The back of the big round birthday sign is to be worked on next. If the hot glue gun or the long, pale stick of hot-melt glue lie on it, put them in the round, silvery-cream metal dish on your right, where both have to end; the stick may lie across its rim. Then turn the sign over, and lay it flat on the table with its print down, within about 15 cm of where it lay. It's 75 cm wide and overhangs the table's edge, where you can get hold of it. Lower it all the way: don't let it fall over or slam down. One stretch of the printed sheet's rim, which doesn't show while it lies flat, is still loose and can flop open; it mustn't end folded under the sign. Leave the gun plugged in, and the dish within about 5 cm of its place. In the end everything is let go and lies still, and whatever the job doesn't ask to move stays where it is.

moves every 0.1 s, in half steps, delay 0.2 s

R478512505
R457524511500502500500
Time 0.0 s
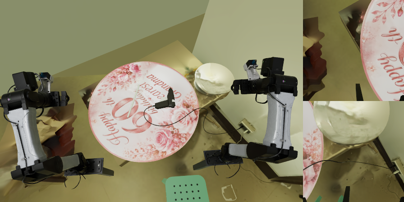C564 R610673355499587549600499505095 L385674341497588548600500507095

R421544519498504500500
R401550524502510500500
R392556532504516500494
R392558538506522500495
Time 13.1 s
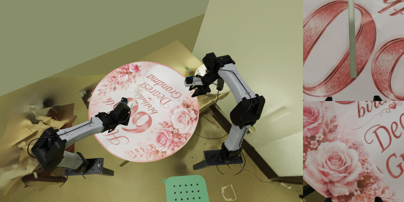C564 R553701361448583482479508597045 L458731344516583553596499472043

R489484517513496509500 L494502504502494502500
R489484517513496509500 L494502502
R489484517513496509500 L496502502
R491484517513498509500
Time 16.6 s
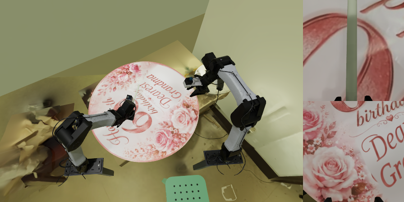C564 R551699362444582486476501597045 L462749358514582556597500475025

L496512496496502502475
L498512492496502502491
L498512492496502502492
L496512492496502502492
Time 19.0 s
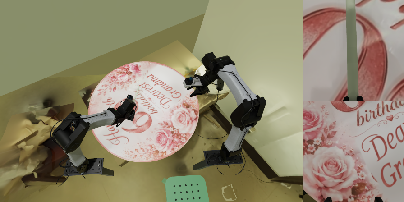C564 R551699362444582486476501597045 L464742354515586550596501470009

L528416492510556495492
L530434492512568493492
L532434496514572491492
L534434498517576489492
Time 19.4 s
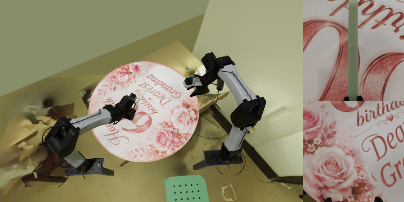C564 R551699362444582486476501597045 L467735351526587541586499448009

L538434496517578487492
R472504500 L540432496517578485492
R442508497 L542432498517578485492
R404534498 L544434501517580485492
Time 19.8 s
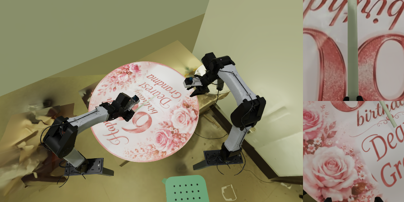C564 R550699362444582485476501597045 L469734347542587525559495419009

R378558499 L542446498515580487492
R392574508 L532458498513558489492
R413576521502508502500 L522460499513538489492
R448552531504510502500 L516456503513520489492
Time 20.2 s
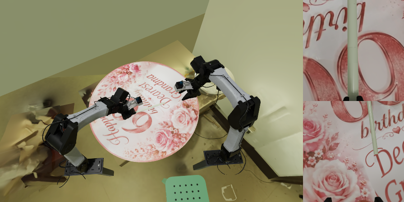C564 R535705357446582481472503596045 L473732346551585512531494405009

R470526532506508504500 L517454513513510489492
R482510527508506504500 L515454517514504491492
R489506521506504504500 L515454519514502491492
R491506517 L513458517514502491492
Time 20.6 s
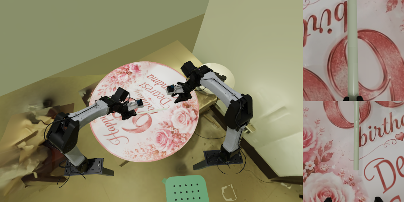C564 R530711359446582483475503597045 L473732345552585507524494403009

R491504513 L509466514510500493492
R493504510 L507472510508500494492
R494504506 L504476508508500496492
R496506504 L502484506506500496492
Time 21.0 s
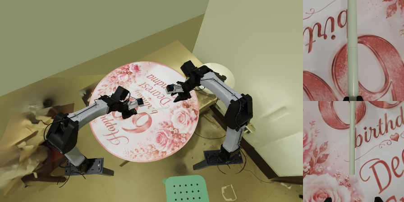C564 R529711361444582486476501597045 L475729346554584510523497403009

R498506502 L502494504
R500504500
L498504500
L498504498
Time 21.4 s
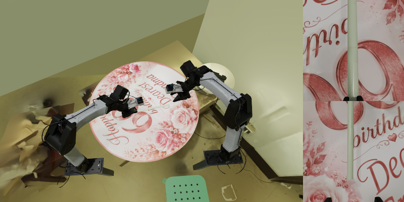C564 R529712361444582486477501597045 L475726347556582512522499403009

L498506498
L498506498
L498506498
L498506496
L498506496
L498506496
R479522491 L498506496
R459544486 L498506496
R447560483500500500495 L500504496
R441562489502502500495
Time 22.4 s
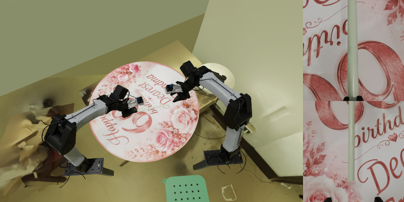C564 R527714360445582485476502597044 L475727347556582512523499403009

R452558503502504502500
R460554508504506502500
R469548512504506504500
R473540510504504504500
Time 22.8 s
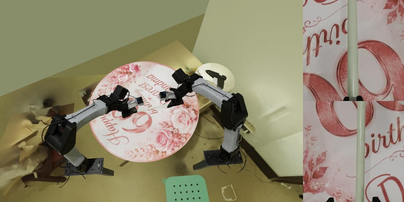C564 R520724356446583483475503597040 L475727347556582512523499403009

R477530509504504504500
R480524507
R486516507502502502484
R490510507502502502484
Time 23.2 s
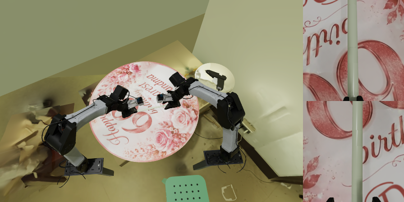C564 R517730356445582484476502597040 L475727347556582512523499403009

R494506504502502500492
R494504504
R496504502
R496502502
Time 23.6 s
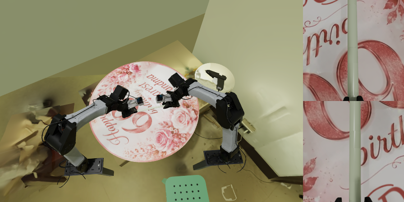C564 R517731357445582485477502597025 L475727347556582512523499403009

R496502500500500500475
R498502500500500500475
R498502500500500500491
R500502500500500500491
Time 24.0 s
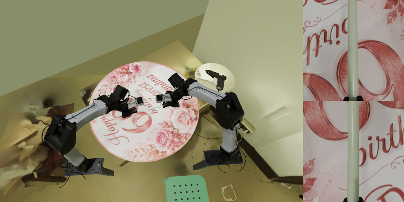C564 R516731357445582486477502597009 L475727347556582512523499403009

R500502500500500500491
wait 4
L498500502500500500532
L500500502500500500532
L500500500500500500523
hold
hold
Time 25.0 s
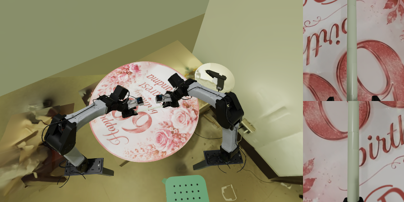C564 R516731357445583486477502597009 L475727347556582512523499403040

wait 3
R522492507 L484482501498498500500
R547484511500504502491 L468464502498496502500
R589472523500506502491 L434438508498488502500
R624456531502508502491 L411408517502480500500
R643436542504514506491 L387396527504470500500
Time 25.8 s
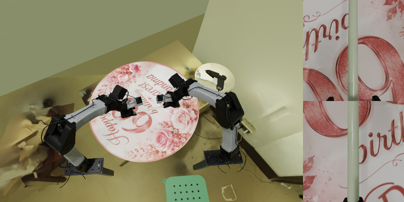C564 R521733358447583485479504598009 L471726347554583511526496403040

R649430539506514508491 L373398527502462502500
R648440537504518508491 L363416522496456504500
R648454537500520506491 L357428518492450506500
R646462537500522506491 L350436511492444506500
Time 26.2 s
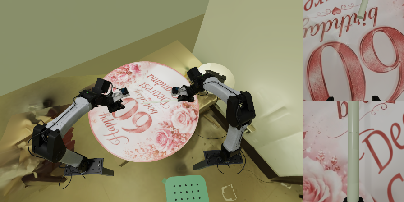C564 R549727370445583496495502600009 L448708354551582526548499412040

R645460540500522506491 L348440505492440506500
R641454548504520506491 L345442495492434506500
R639456554504520506491 L343442491492432506500
R639468550500520506491 L343444481492430506500
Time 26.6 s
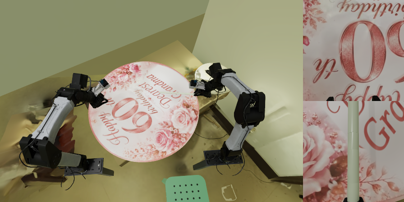C564 R572723378445584505511501599009 L427701356541583537570497429040

R639478544496518506491 L342446473492428506500
R632478538494516506491 L345448459492426506500
R624474537496516508491 L347450451492424504500
R610476530496514508491 L352452437492422504500
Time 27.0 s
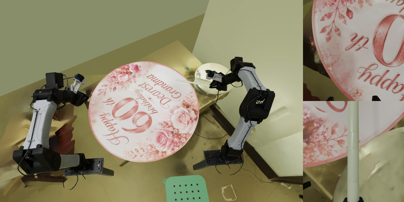C564 R598721389447584515525499597009 L401693354524585547592497460040

R598478524494514508491 L354452428492422504500
R573504514494510508491 L363454414492422504500
R552526505494506508491 L366454406492420504500
R521544491492502508491 L377454391492420502500
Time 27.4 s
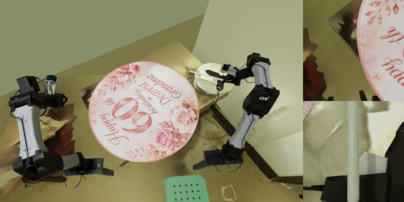C564 R617720398449583522535497593009 L377685345503586551600497500040

R506548494496500508491 L385454385494418502500
R498538494500498506491 L399456378494422502500
R498532498502498506491 L415460377494424502500
R498512504506498504491 L438466393494438502500
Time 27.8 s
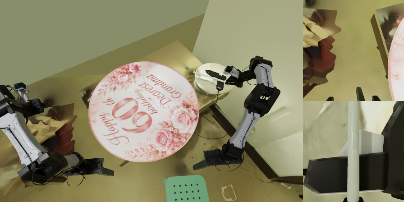C564 R621729396448583518537503593009 L354678326479587545588497547040

R498502504506498504491 L455472411494448500500
L477482443494468500500
L490488467494482502500
R500496498 L497494482496490502500
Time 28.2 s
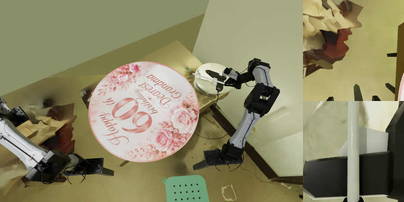C564 R620730397448583520537502593009 L347675315470587538575498566040

R500496496 L497494486496492502500
R500496496 L495494488496494504500
R498496496 L497494490496494504500
R498496496 L496492492498496504500
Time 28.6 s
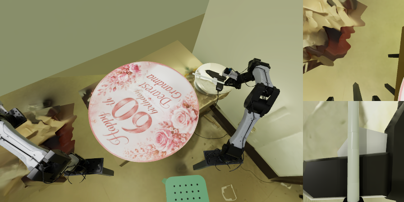C564 R620730397447582520536501593009 L347675314469588536574498568040

R498496496 L498492494
R498496496 L498492496
R498496498
R500496498
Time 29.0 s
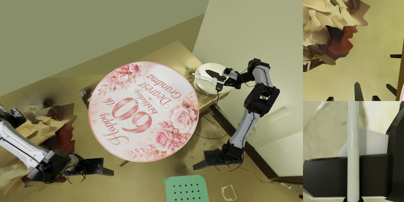C564 R620730397446582520536501593009 L347674313467588535573499569040

R500496498
R500496498
R500496498498502502525
R500498498498502500525
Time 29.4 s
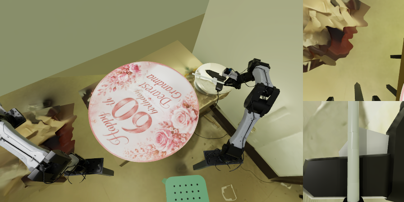C564 R620730397446582520536501593009 L347674313467588535573499569040

R500498500498500500519
hold
hold
R502500504
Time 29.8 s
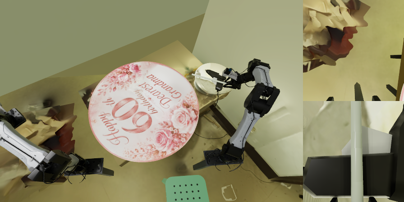C564 R620730396446582519536502593033 L347674313467588535573499569040

R490480501504498494500
R478458495503494490500
R433448490506480472500
R389440484509466453500
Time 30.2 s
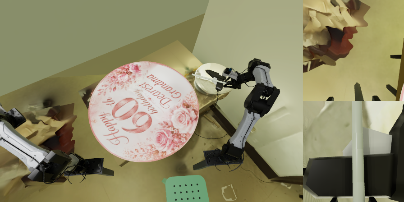C564 R619729396446582519536502593033 L347674313467588535573499569040

R349450481516456439500
R343470485524452430500
R355490488532458428500
R370498498542464427500
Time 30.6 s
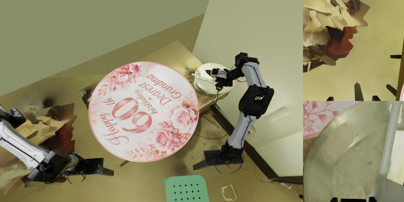C564 R594721391461591511510492599033 L347674313467588535573499569040

R372494500552468433500
R368482502563470440500
R366468498571474452500
R364460496576476461500
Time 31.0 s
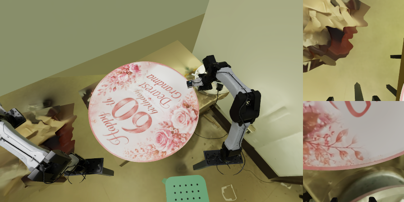C564 R563723383489597522472476593033 L347674313467588535573499569040

R365452486577480473500
R363448480577482483500
R364442464578486495500
R367438454576488504500
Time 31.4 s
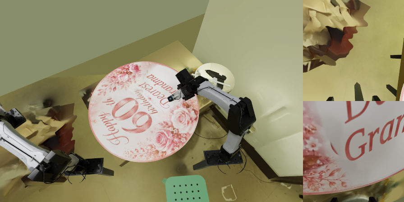C564 R540722374496590543450461577033 L347674313467588535573499569040

R372434437575490514505
R376430429571490522505
R385430413568492532500
R390428402564494538500
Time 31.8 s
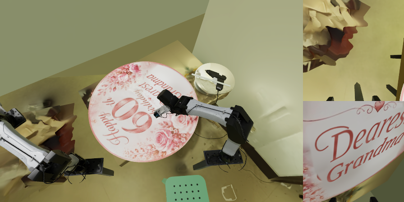C564 R515720355485573567436441550037 L347674313467588535573499569040

R405430389559494545500
R415430381555496551500
R430438372547498557505
R440440363542498562505
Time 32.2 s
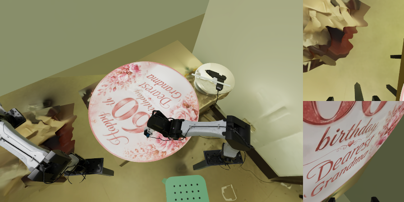C564 R499718332467554578438426525039 L347674313467588535572499569040

R458454358534500564505
R471470353528500564500
R491494352522502565500
R505508353516504565500
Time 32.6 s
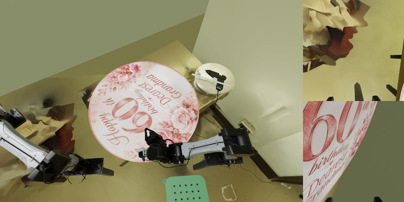C564 R491716307449535579451413508044 L347674313467588535572499569040

R522524360508506568500
R534536368500508568500
R544562395496512566500
R549584419492516563500
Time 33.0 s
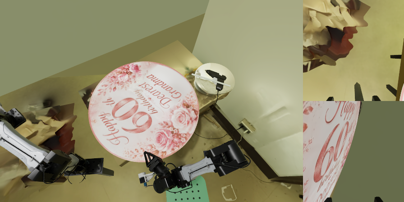C564 R492727277435517574471405496044 L347674313467588535572499569040

R546592463489522553500
R540586496489526545500
R523554515486526541500
R513538519486524539500
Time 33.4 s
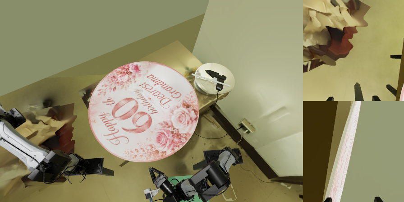C564 R497747268434508574480402493044 L347674313467588535572499569040

R513512521488520533500
R515496519490516527500
R515484517491514523500
R515482515493514520500
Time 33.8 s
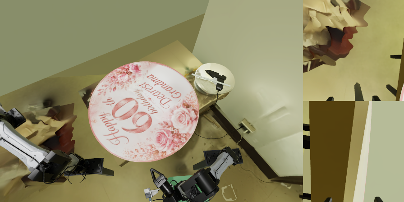C564 R497753268436506577488401497044 L347674313467588535572499569040

R515484515495514516500
R515486515497514516500
R513490513497510512500
R511494509498508508500
